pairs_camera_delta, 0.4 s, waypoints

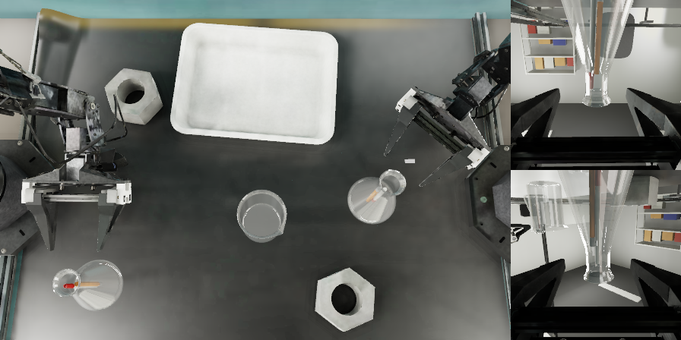R 240 -7 728, -67 74 8, 71 67 -21, 67. L -272 111 701, -1 100 -1, 100 1 0, 68. Camera 813, -1 -26 -96

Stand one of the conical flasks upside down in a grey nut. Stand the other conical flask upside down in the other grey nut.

R: position x=+1 y=+0 z=-5 rotation rx=-1.1 ry=-1.1 rz=+0.8 | L: position x=-2 y=+1 z=-5 rotation rx=-1.0 ry=+0.1 rz=-0.4
